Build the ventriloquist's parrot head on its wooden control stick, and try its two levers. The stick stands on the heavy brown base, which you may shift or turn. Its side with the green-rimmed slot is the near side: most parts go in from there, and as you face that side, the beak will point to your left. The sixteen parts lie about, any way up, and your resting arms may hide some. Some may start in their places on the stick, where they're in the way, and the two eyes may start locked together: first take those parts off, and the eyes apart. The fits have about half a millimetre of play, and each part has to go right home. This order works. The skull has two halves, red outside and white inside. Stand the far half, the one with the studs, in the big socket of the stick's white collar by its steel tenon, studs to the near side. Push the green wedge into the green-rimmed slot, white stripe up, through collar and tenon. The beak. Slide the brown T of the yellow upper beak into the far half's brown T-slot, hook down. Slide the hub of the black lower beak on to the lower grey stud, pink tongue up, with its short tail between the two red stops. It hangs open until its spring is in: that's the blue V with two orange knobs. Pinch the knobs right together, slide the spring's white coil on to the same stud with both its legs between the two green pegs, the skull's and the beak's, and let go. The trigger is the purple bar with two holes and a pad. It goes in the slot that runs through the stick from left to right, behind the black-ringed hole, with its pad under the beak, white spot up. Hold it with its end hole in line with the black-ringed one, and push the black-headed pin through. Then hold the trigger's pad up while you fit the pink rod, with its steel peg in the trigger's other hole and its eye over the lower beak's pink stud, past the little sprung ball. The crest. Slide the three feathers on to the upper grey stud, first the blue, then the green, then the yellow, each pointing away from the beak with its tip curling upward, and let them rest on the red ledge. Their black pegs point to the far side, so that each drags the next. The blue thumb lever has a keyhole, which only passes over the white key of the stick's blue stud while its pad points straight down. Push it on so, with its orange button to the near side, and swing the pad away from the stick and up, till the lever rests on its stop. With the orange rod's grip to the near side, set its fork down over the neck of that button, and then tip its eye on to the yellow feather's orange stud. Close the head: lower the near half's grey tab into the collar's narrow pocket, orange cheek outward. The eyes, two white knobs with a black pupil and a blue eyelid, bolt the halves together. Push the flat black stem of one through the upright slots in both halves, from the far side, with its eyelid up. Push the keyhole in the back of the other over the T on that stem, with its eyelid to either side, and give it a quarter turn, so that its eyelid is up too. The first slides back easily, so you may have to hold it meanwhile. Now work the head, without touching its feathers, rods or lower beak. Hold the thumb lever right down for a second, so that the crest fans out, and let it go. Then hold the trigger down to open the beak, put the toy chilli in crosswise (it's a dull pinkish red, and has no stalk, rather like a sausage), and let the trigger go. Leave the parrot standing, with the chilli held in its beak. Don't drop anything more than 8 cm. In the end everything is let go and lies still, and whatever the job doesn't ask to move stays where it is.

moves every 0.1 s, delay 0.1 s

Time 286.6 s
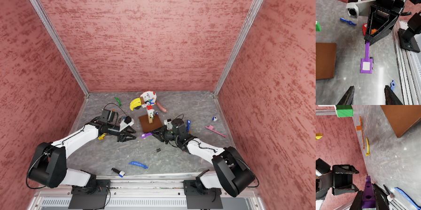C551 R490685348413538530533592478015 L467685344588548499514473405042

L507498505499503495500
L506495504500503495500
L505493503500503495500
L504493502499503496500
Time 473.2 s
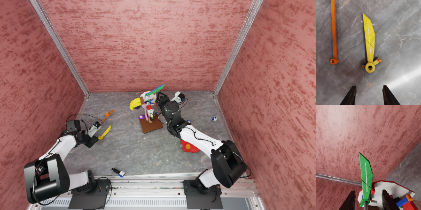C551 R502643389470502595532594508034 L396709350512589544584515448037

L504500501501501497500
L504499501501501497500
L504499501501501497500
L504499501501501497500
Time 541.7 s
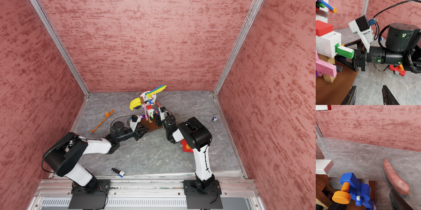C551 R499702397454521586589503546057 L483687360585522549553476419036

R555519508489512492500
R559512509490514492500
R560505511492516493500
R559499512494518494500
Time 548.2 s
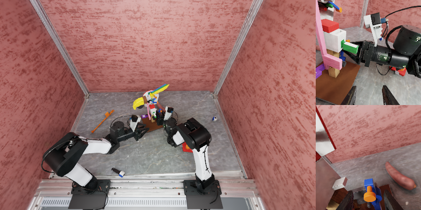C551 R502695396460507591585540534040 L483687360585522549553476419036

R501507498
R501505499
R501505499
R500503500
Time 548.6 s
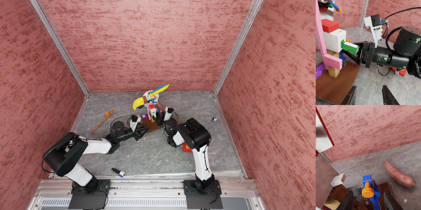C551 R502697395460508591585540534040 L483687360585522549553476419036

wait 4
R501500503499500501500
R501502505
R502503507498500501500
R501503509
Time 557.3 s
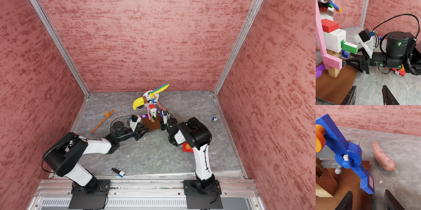C551 R508713395464533587592499538042 L483687360585522549553476419036

R509497501500503501500
R508497501
R506499500
R504501498
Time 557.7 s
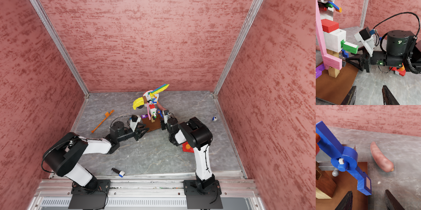C551 R509712395465533588593500537042 L483687360585522549553476419036

R502502497
R501502498
hold
hold
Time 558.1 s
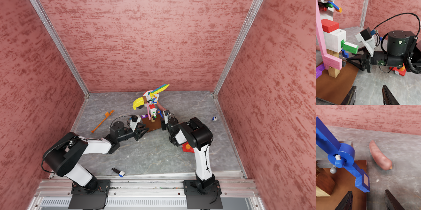C551 R510712395465534587593501537042 L483687360585522549553476419036

hold
R501499505500500500515
R502499510500500500515
R505498513500500500508
R507498516
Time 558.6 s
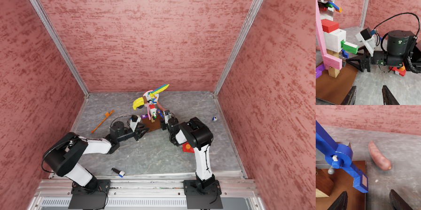C551 R511712396466533588593501536056 L483687360585522549553476419036

R510499514
R512500511
R513499509
R513495509499497499500
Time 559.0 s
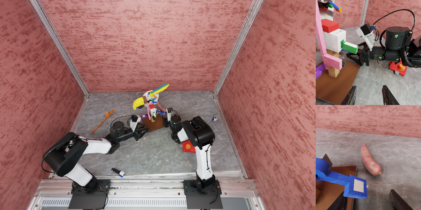C551 R516711400468533589594502533056 L483687360585522549553476419036

R511488509500497499500
R510482509501497499500
R507479508501496499500
R505479507500496499500
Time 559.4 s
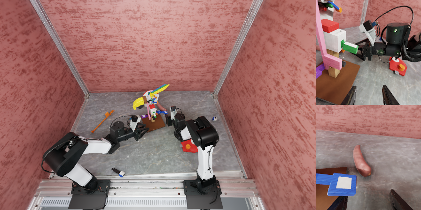C551 R521708402468534589594502533056 L483687360585522549553476419036

R503480505500496498500
R501482504499497498500
R500484503499497498500
R499485503499497499500
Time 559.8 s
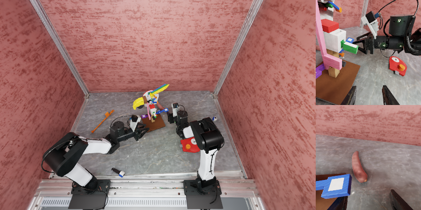C551 R524701403468533589594502534056 L483687360585522549553476419036

R497487503499497498500
R494487502499497498500
R494490502
R494493502
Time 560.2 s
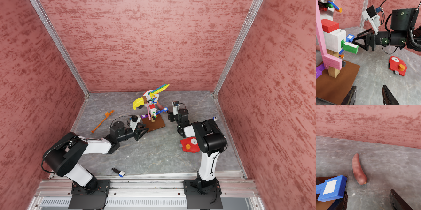C551 R524698403468534588594502534056 L483687360585522549553476419036

R495496502
R495498503
R495496503
R494496503
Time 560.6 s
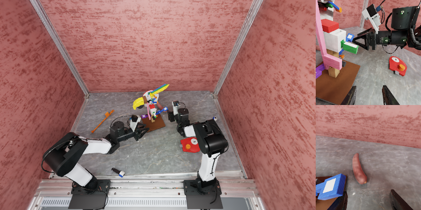C551 R524697403468535588594502534056 L483687360585522549553476419036

R495496503
R497498501
hold
hold
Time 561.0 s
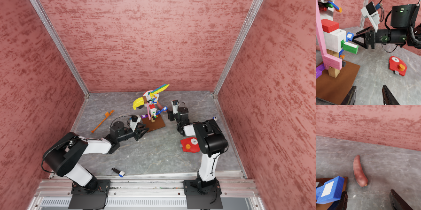C551 R523696403467534588594501535056 L483687360585522549553476419036

hold
hold
hold
R505500491 L487507502495500504490
R509499483 L474514503491499508490
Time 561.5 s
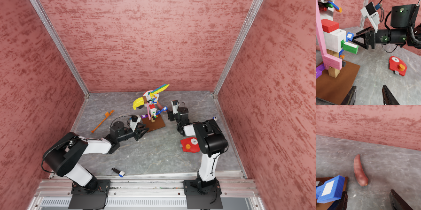C551 R523696403466534588593501536056 L483687360584522549553476419034

R512497473 L465519502487499512494
R513496470 L466521497485501513500
R510496480 L469523492484503514500
R507499490 L469524491483504514500
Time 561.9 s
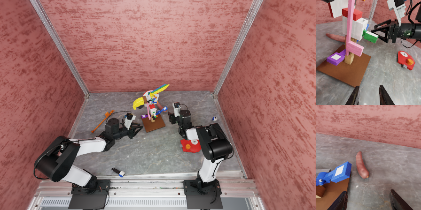C551 R525694396465534587593501537056 L471691363578535551561473425026

R504503496 L468523489482504513500
R504506496 L467522488482504513500
R504506496 L468520487483503512500
R504505497 L468517487483503512500
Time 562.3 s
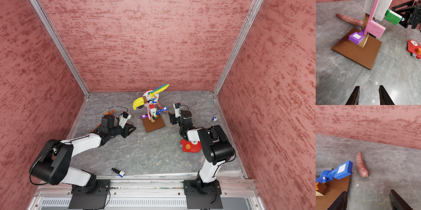C551 R526694395465534587593501537056 L460697364571552546567470432026

R502501499 L468515488484503511500
L468512489485502511500
L466511495486502512500
L465511500487502513500
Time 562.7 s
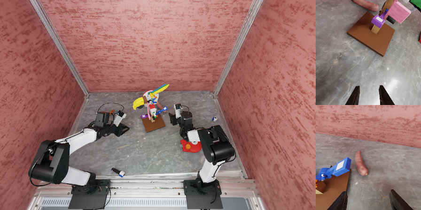C551 R527695394466534588593501536056 L448699365563566542572470438026

L461511506489501514500
L470512501491501512500
L470512501490501513500
L469512504490501513500
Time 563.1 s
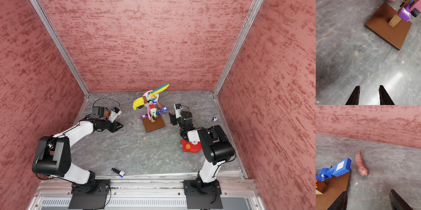C551 R527694394466534588593501536056 L437700369554575538577475441026

L462511512490500515500
L468510507491500512500
L469511506490501513500
L468512506488501513500
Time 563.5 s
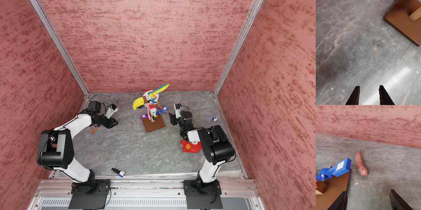C551 R527694394466534588593501536056 L427701375544582536581482444026

L463512511488500514500
L470511505489500511500
L475510505490501510500
L478508509492501508500
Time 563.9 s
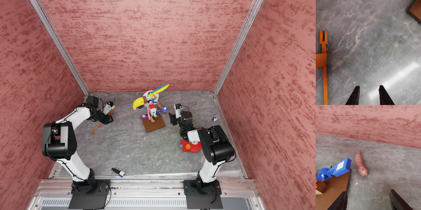C551 R527694394466534588593501536056 L416703382531590532584489447026

L477506517493501508500
L474506520494500508500
L477507518493500507500
L480508514493501506500
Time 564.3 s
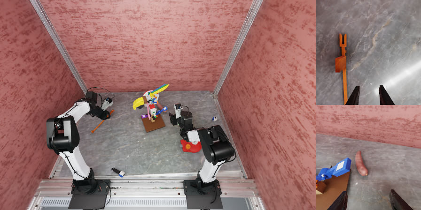C551 R527694394466534588593501536056 L409703391523592531585496448026

L485509509493501505500
L491509501493501503500
L492508499493501502500
L493508499494501502500
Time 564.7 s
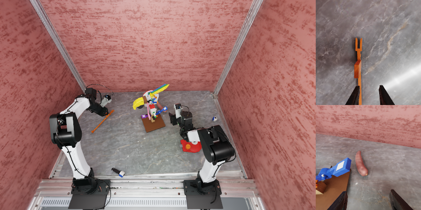C551 R527694394466534588593501536056 L404703397518594530586500449026

L493508501494500501500
L493508500494500501500
L494508499494500501500
L495508499495500501500
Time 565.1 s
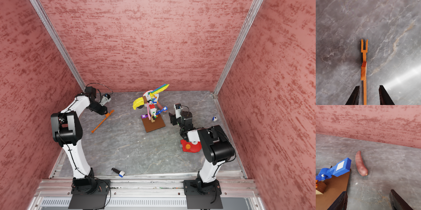C551 R527694394466534588593501536056 L402703400516594530586502449026

L495508498495501501500
L496508498495501501500
L497508496494501500500
L498508494494501500500
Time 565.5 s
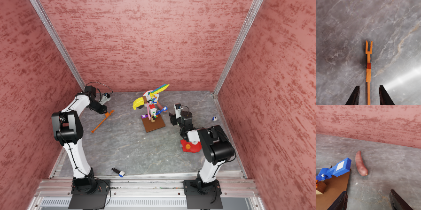C551 R527694394466534588593501536056 L400703402514594530586503449026

L500508493494501499500
L500508492495501499500
L500508493495501499500
L500508493495501499500
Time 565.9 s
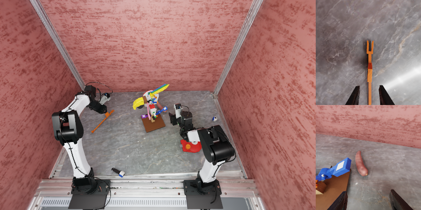C551 R527694394466534588593501536056 L400703402514595529586503449026

L501507494496500499500
L501505495497500499500
L501501497
hold
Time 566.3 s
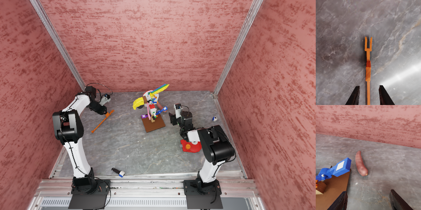C551 R527694394466534588593501536056 L400705400514596525586501449026

hold
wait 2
L501508503501500499500
L501515506502500498500
L501516506
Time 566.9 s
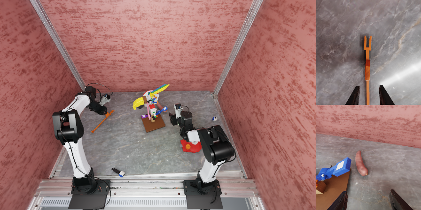C551 R527695394466534588593501536056 L400706400514596525586501449026

L501519505
L502518504501501498500
L503517504502501497500
L503514503
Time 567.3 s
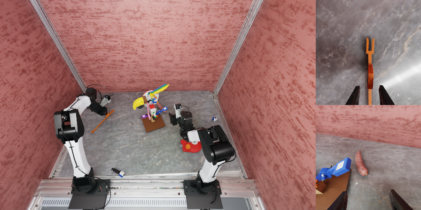C551 R527695394466534588593501536056 L399709402515595526586500449026

L504513503
L505512503
L507513503
L508514502
